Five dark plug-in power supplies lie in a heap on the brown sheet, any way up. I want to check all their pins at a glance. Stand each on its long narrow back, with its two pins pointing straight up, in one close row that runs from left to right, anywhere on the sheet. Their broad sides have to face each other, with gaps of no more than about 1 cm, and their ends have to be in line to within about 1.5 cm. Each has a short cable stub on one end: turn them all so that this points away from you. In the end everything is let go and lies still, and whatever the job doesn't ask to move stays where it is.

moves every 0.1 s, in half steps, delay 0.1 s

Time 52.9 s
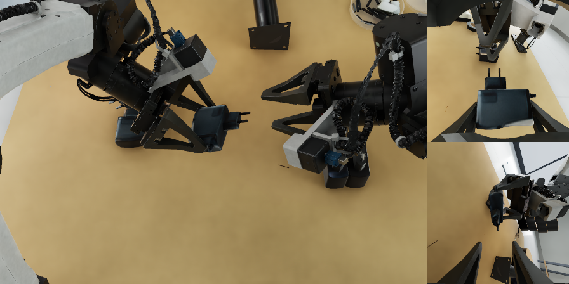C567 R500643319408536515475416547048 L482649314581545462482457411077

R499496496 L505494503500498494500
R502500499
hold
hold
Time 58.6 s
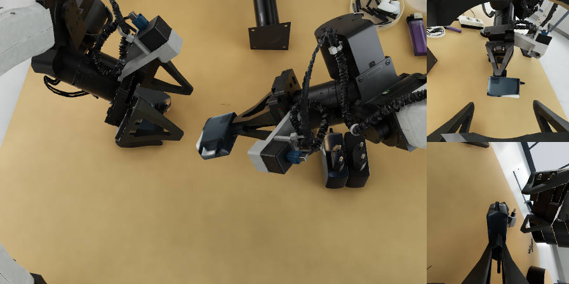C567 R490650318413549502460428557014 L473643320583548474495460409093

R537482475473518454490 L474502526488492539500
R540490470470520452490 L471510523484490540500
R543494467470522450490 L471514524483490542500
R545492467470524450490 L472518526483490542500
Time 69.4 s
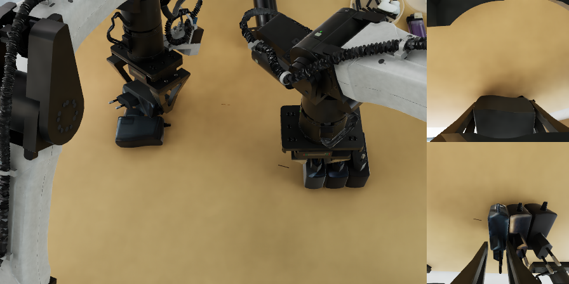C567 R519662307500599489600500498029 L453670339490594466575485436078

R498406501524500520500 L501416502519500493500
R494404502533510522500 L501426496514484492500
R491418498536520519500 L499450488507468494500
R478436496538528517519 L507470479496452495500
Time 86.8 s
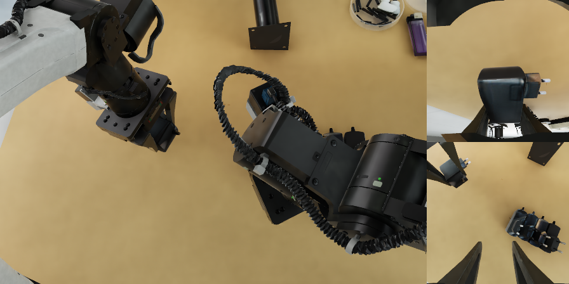C567 R502644298471586543584501554047 L463659316524596485559498581044

R497484503552390446500 L513490494530634473500
R499486498551386443500 L512490497534638472500
R499488498552384440500 L512490497534642472500
R499488498552382440500 L512490497536644471500
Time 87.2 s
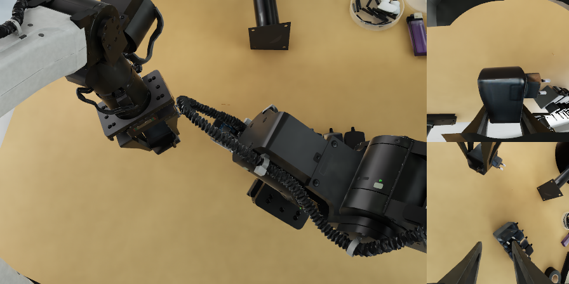C567 R502644299472585545540468586047 L463658315525596483594481528044

R499488496551382438500 L512490499536644471500
R488484485552404457500 L512490499536644471500
R474478474551424475500 L513490501538644471500
R463476464550440493500 L523490487524618466500
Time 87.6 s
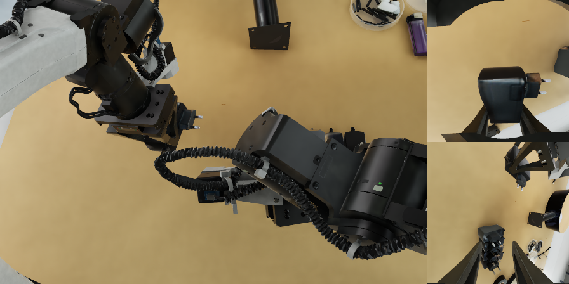C567 R501644298471583548484446583047 L462659315524595483587471460044

R454468467551452503500 L533490476509592464500
R448470477552460507500 L542490466496572462500
R445472482552464508500 L548492458489560460500
R453476496553468510500 L552490457486554458500
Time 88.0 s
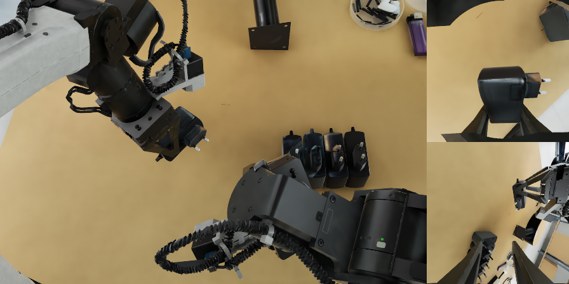C567 R494643292461573556462431562047 L464659311529592474559462429044

R462478506549472511500 L552486457486546458500
R472478512541478512500 L546486463488536464500
R471478514528486511500 L538484473489528468500
R472480512515494510500 L531484477491522474500
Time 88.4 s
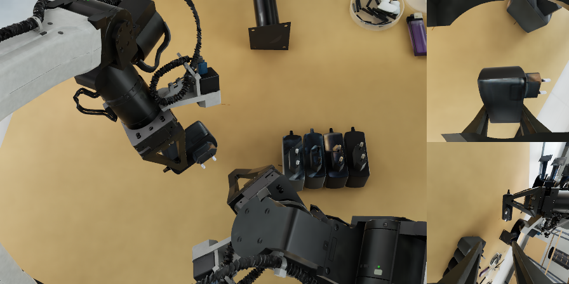C567 R491644293454563563456423545047 L468660307535587466541453422044

R476490511508498508500 L526484480489520476500
R480498512504500505500 L524484483490516478500
R479494514504502505500 L525484485490514478500
R477488515502502508500 L523484485490514480500
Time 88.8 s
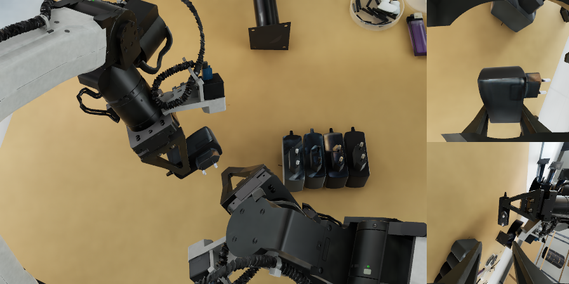C567 R489646294455562564453422542047 L470660305539583460528448420044

R477484515503502510500 L521482486491512482500
R482482511503502510500 L520482488491508484500
R486480510503502512500 L518482489492504488500
R488480510503502512500 L518484489491502490500
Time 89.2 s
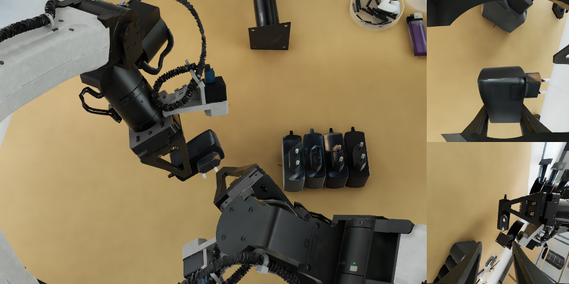C567 R488646295455562564452423542047 L471660305540581458522447418044

R488480510503502512500 L516484491491500490500
R488480510503502512500 L516484491491500490500
R490482509503502510500 L512486492492500494500
R493486506502500508500 L509492493495500495500
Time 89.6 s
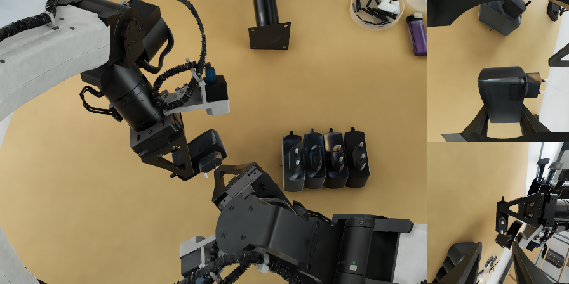C567 R487645296454560565455421541047 L472658304543579456520444420044

R497490503 L505496495
R498494501
hold
hold
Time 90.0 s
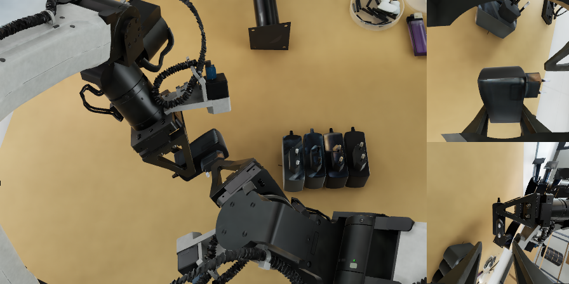C567 R486644296453559566457420541047 L473657304544578455520442421044

hold
R491506513498504499500
R484512525495508497500
R482514526495508497500
R487526520495506495500
R492530515494506493500
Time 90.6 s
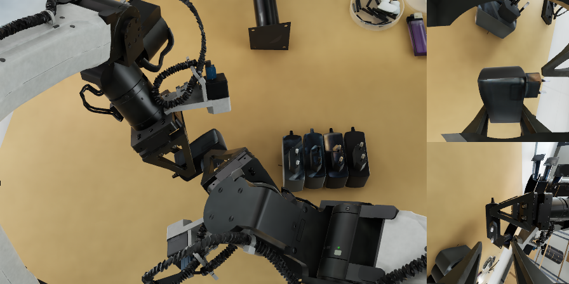C567 R484644300455559567457420542047 L473657304544578455520442421044

R490528515495506495500
R489522513495506495500
R492522510495504497500
R492522510495504497500
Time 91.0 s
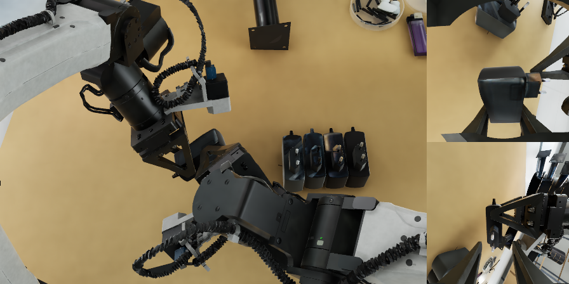C567 R482646303457560567457421543047 L473657304544578455520442421044

R494526510495504495500
R491524511495504495500
R491520507495504497500
R497516503495504497500
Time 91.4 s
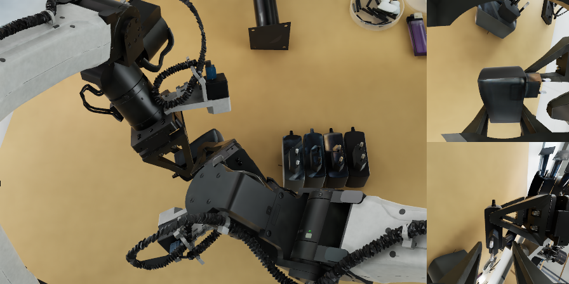C567 R481648305459561568456422544047 L473657304544578455520442421044

R502516499
R502516499
R502518499
R502518499
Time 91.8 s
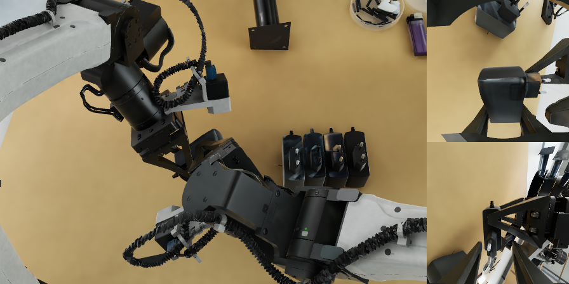C567 R481648305459561568456422544047 L473657304544578455520442421044

R504516499
R506512498
R505506496
R503506497
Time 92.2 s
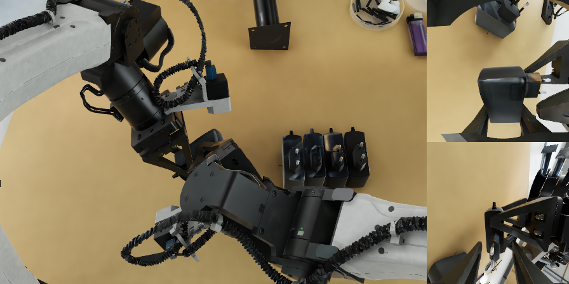C567 R481649305460562567457422546047 L473657304544578455520442421044

R502504499
hold
hold
hold
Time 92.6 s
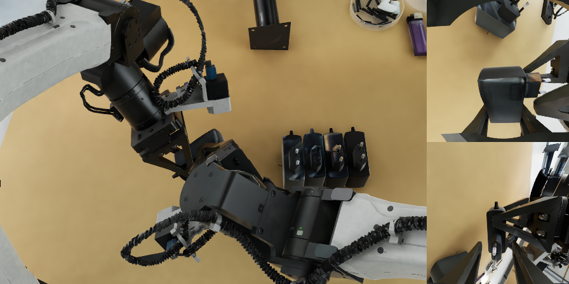C567 R481650305461563567456423547047 L473657304544578455520442421044

hold
R500500500500498500460 L498502501501500502490
R500500500500498500460
R500500500500498500472
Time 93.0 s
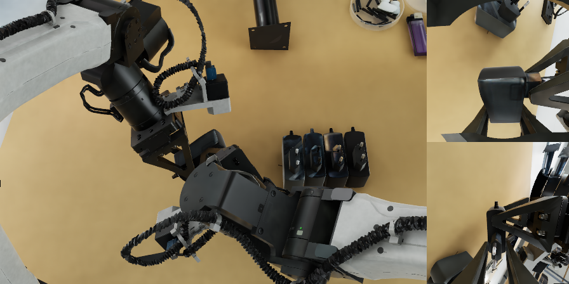C567 R481650305461563567456423547014 L473658304544578455520442421044

R500498500501500502487
R500498500501500502487
R500498500501500502487
L501500502500500500520
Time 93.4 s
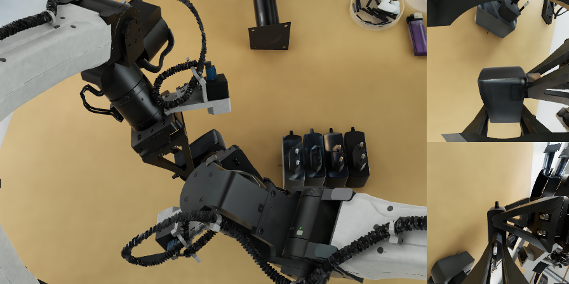C567 R481650305461563567456423547014 L473658304544578455520442421044

L501500502500500500520
L501500502500500500513
hold
hold
